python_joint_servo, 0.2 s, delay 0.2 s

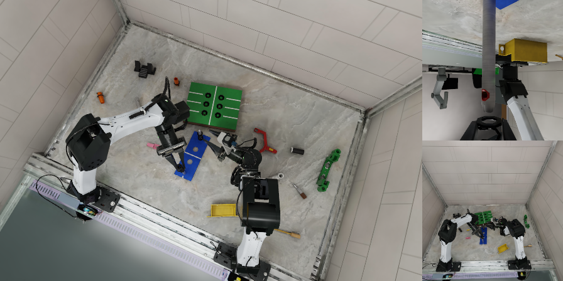R joints 19 125 45 83 -61 3, 358 -22 126, 17 99 2, -99 17 1, 38. L joints -28 120 88 -82 56 -62, 216 25 131, -60 -61 -51, 71 -70 0, 21. Camera 128 -128 1012, 24 10 -97, 40 -92 0
right.servo_j([0.339, 2.173, 0.793, 1.444, -1.059, 0.059])
right.gripper.move(0.038)
left.servo_j([-0.484, 2.097, 1.543, -1.430, 0.981, -1.081])
left.gripper.move(0.021)

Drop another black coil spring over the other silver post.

left.servo_j([-0.473, 2.115, 1.528, -1.416, 0.982, -1.069])
left.gripper.move(0.016)
